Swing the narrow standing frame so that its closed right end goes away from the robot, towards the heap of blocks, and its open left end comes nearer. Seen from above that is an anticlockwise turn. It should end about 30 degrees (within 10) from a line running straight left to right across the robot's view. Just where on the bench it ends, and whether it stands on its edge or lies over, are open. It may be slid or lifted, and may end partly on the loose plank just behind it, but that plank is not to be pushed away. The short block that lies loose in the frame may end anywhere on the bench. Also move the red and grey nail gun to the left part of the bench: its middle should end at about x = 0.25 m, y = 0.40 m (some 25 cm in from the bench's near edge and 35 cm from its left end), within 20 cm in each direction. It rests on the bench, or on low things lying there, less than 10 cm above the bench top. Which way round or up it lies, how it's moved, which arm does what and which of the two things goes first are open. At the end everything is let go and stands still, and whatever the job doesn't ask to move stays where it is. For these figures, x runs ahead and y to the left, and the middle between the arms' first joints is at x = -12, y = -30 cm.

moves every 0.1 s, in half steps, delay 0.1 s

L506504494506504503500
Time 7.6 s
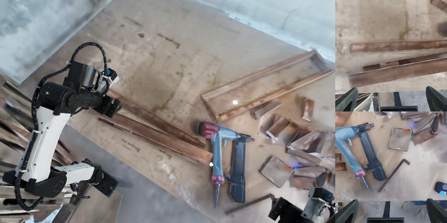C566 R596661237523590537584501446094 L448659331526589538584499446094

L511508487514508508500
L521512476525516515500
L526504469538520517500
L525498472548522519500
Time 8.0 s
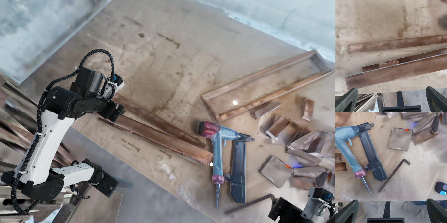C566 R596661237523590537584501446094 L452664326524589540578507437094

L522498478550520519500
L521498485551518521500
L523498489553518520500
L523498489553516520500
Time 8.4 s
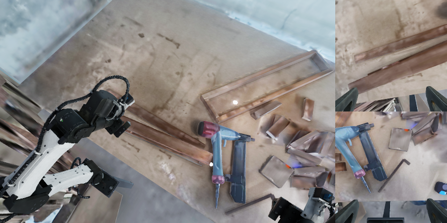C566 R596661237523590537584501446094 L458668318523582553563529428094

L522496490554514517500
L522492490554514517500
L520492491556514516500
L520490491555514515500
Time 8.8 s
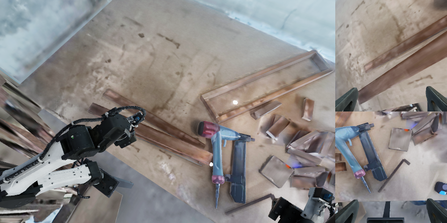C566 R596661237523590537584501446094 L464671312523572566546551428094

L521490488555514515500
L522488487555514515500
L523488484555514515500
L521490485554514513500
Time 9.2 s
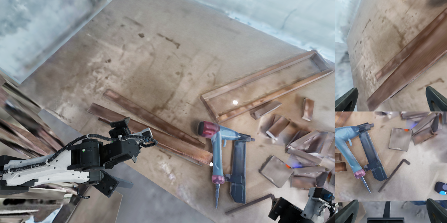C566 R596661237523590537584501446094 L470675307527559576528571435094

L521490485552516514500
L522492482552516514500
L526490480552516514500
L529496478552516514500
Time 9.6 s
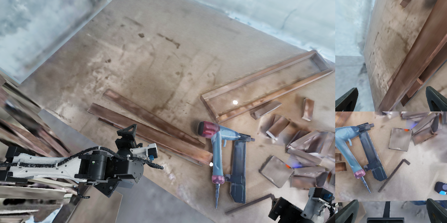C566 R596661237523590537584501446094 L475677301534544583512586450094

L529502478553516516500
L529516478555514515500
L532524479555514512500
L527532487551506505500
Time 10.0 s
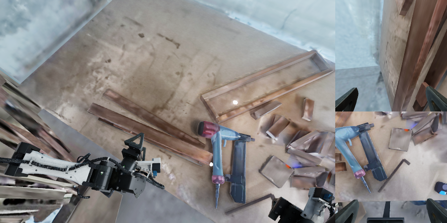C566 R596661237523590537584501446094 L479685296541528587495596471094

L523530491544500495500
L520518495535496489500
L514502496527494482500
L509492499519492477500
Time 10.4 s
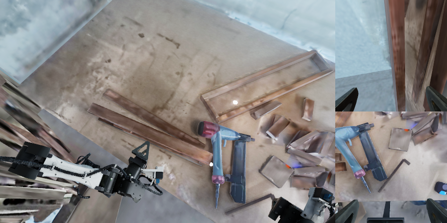C566 R596661237523590537584501446094 L482696295543514589486599492094

L505486501513490474500
L502488503508490477500
L498486504506492478500
L495490503504492479500
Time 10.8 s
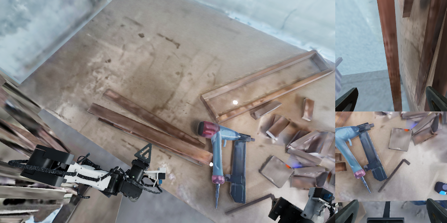C566 R596661237523590537584501446094 L484698295543506590491600498094

L491496505503492482500
L493496504502492483500
L491494505502494483500
L491490505501494486500
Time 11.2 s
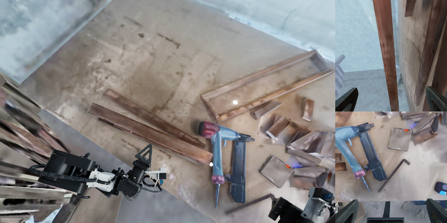C566 R596661237523590537584501446094 L485700295541502591493600501094

L489488504499496487500
L490484503497496488500
L490490503498496492500
L490494503500496496500
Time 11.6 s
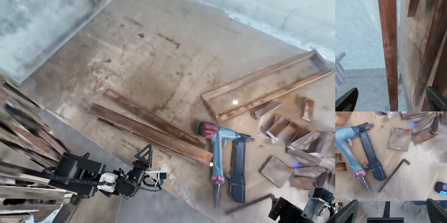C566 R596661237523590537584501446094 L484699295541501591496600501094

L490494503500496496500
L492496502
L495500503
hold
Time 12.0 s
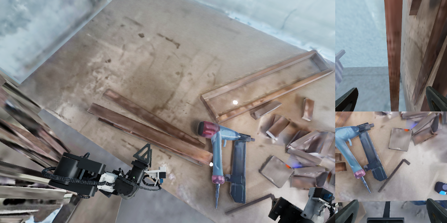C566 R596661237523590537584501446094 L483698295539500592499600500094

hold
hold
L502504499
hold
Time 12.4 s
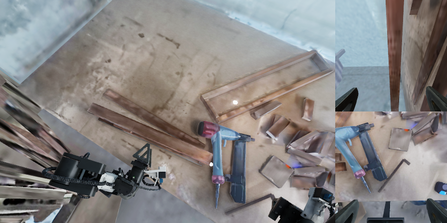C566 R596661237523590537584501446094 L483698295539500592499600501094

hold
hold
hold
L503502521
L506502543
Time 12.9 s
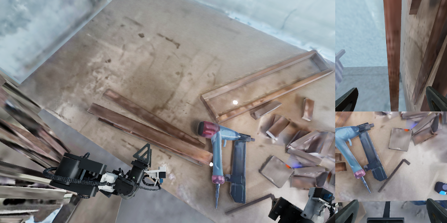C566 R596661237523590537584501446094 L483698296539500592499600501094

L508502558500504500500
L515502554499508498500
L521502541499512498500
L524500525498514497500
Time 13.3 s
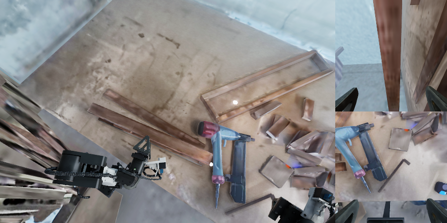C566 R596661237523590537584501446094 L482699306535500594497600501094

L523500519498514497500
L521500516498512497500
L517502518498510497500
L516502516498508497500
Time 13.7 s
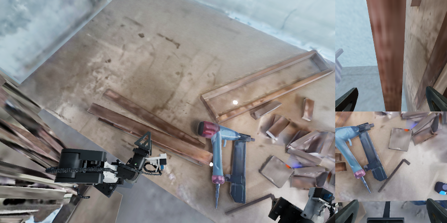C566 R596661237523590537584501446094 L483699309537500593497600501094

L516502516498508497500
L516500516498508497500
L516498516499508494500
L515498510499506494500
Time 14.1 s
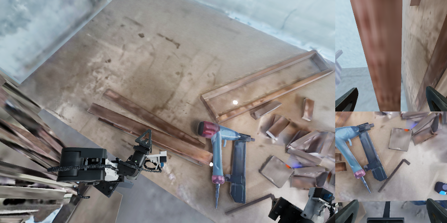C566 R596661237523590537584501446094 L483700312538501592496600501094

L515496505499506494500
L514492501498506492500
L513492502499506491500
L513492502499504491500
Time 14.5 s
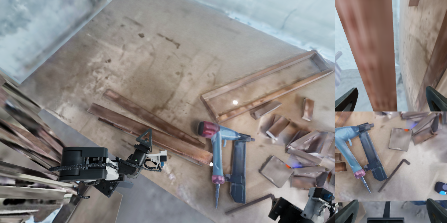C566 R596661237523590537584501446094 L484701312539502592495600500094

L511492503499504491500
L510492501498504492500
L510492501499502494500
L507492500
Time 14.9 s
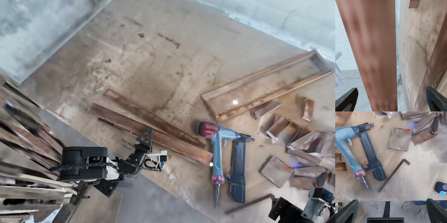C566 R596661237523590537584501446094 L485700312541501591497600500094

L505492501
L501496502
hold
hold
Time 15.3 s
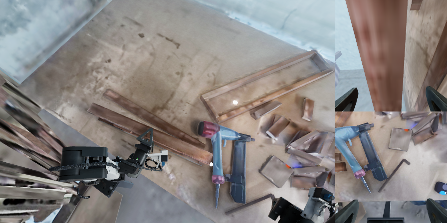C566 R596661237523590537584501446094 L485700312541501591498600500094

hold
hold
hold
hold
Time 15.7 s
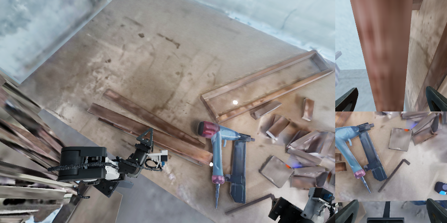C566 R596661237523590537584501446094 L485700312541501591498600500094

hold
L500500500500500500460
L500500500500500500460
L499500498500500500460
L500500500500500500460
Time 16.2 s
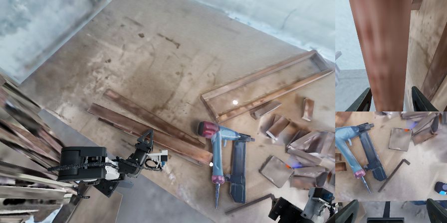C566 R596661237523590537584501446094 L485700312541501591498600500046

L500500500500500500460
L500500500500500500474
L499502498501500502481
L499502498501500502481
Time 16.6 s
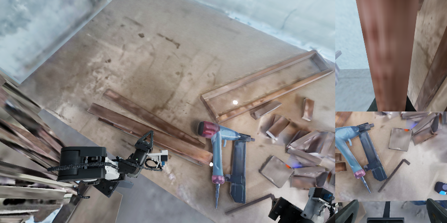C566 R596661237523590537584501446094 L485699313541501591499600499020

L499502498501500502481
L500478500
L500456500
L500424500
L504396502
L509386504504500495490
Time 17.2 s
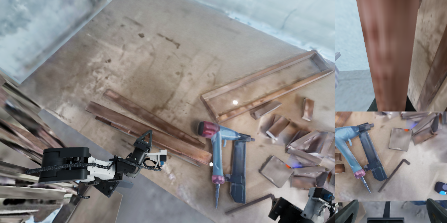C566 R596661237523590537584501446094 L484695312541505591493600498020

L514384504505500488490
L514410504504500486490
L511432503503500485490
L509442504503498482490
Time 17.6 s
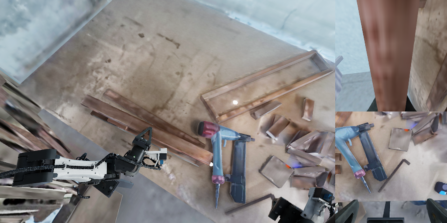C566 R596661237523590537584501446094 L485688312542507590487599498020

L507436505504498475490
L507424505506496466490
L507422505506496466490
L507424505506496466490
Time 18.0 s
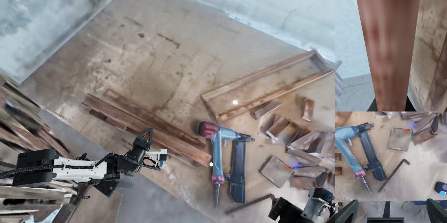C566 R596661237523590537584501446094 L485688312542509590484599498020

L505434504505496469490
L499450503504496475490
L495468503502496480490
L495480503501496486490
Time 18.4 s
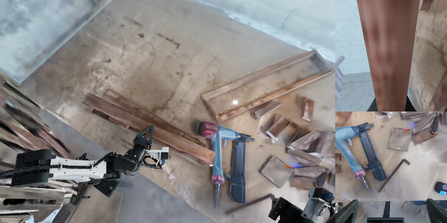C566 R596661237523590537584501446094 L486682313542504591493600499020

L497486502501498490490
L500490500500500493490
L502494499
L503498498
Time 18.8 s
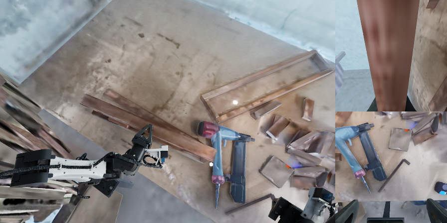C566 R596661237523590537584501446094 L485680313540502592497600500020

hold
hold
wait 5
L488496516
L475492533
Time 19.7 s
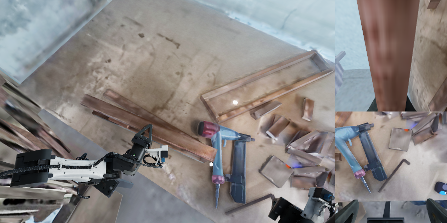C566 R596661237523590537584501446094 L485680313540501591498600500020

L458490552
L449498560500500504490
L461512548499504510490
L468524544497510515490
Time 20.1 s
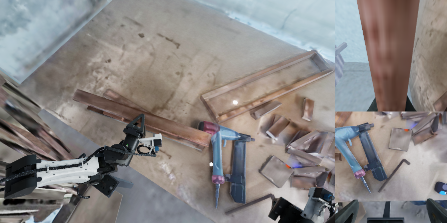C566 R596661237523590537584501446094 L475672325533496594506600502020

L472530544495514519490
L477530541494516517490
R490510515497494502486 L476524546494514513490
R483520531495488503486 L481516550496516509490
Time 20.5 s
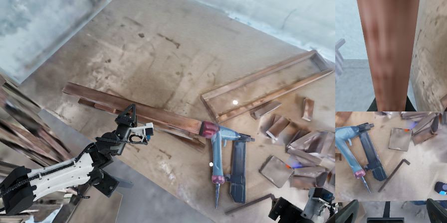C566 R596661237523590537584501446089 L467673334532499595500600500020

R480524537493486504491 L486506547499516505490
R474536550492484507500 L497492550500514500490
R471542561491482508500 L510484557502514499490
R466548568489478509500 L518476566505514497490
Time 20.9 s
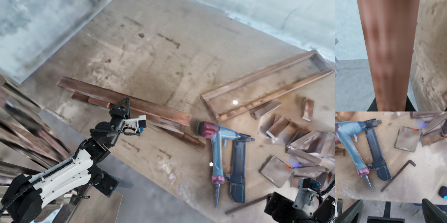C566 R591665245516592536590502456081 L460677343531506595496600495020

R466548573489478509500 L526468573508510493490
R467548570489480509500 L532458574513506490490
R465546571491480508500 L540446576518502487490
R463542572491478508500 L545440573524500486490
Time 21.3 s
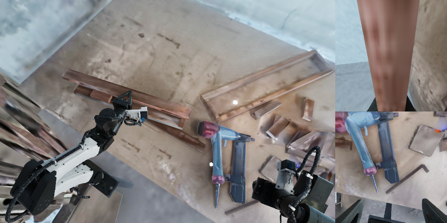C566 R585674256506595530595504469081 L463681355532514594492599488020

R464538574492478507500 L548438574526496485490
R465534576494478506500 L545440573524494486490
R476516554498484504500 L534444550522494487490
R473518553499484505500 L531448549522492487490
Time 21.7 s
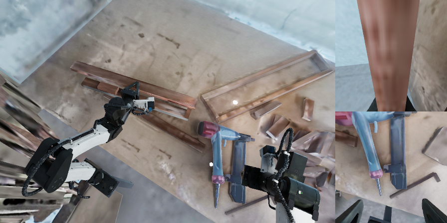C566 R580682266500597524598505479081 L470680366531511594493599490020

R469524558498480508500 L533454553521490488490
R460536570496476509500 L545460566519488489490
R464530553498480508500 L536460546519492489490
R465532551498482508500 L535460544519490489490
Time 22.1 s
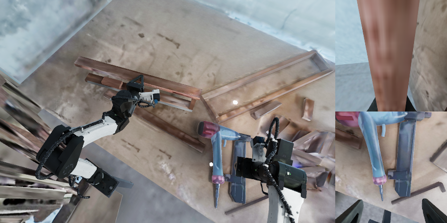C566 R576688274496598520599507487081 L475680375528510596494599492020

R464532553499482510500 L535460549519488489490
R458544566497478511500 L544462564519486489490
R454558568495478512500 L545466566517486490490
R452560565495478512500 L543468563517484490490
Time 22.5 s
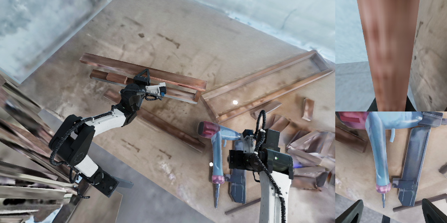C566 R572695282492598516599509494081 L481679384523508597495600493020

R456558563497480511500 L541470559516484491490
R458550559499482510500 L543476563517482493490
R461546553501484509500 L546482568515480494490
R468534540501488509500 L538488557511482496490
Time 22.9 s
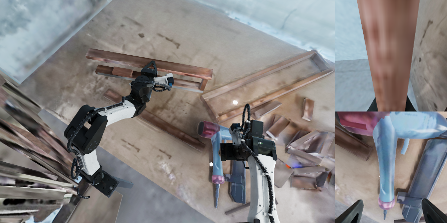C566 R568705290489599512599511501081 L487678395517503599497600497020

R476516526500490507500 L538494557509480495490
R481504516501494506500 L540498558507480496490
R484498509501494506500 L537500552506482499490
R481500504500494507500 L534518543504484500490
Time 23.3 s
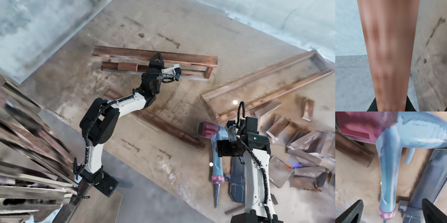C566 R567707293488598513599512503081 L493677405508499600499600501020

R483500503500494507500 L530536536503486501490
R483500503500494507500 L524554525501488502490
R485502502499496505500 L517568513500492500490
R489504502 L512570500
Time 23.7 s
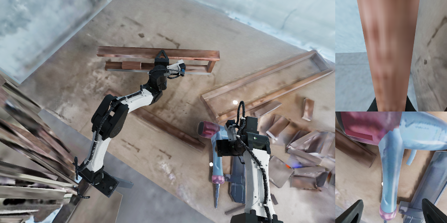C566 R566707294486598514599513505081 L496685411503501600497600499020

R493504500 L510560497505496497490
R498502497 L510540494510498494490
R499500494 L508528491512498493490
R500500493 L507522489512498493490
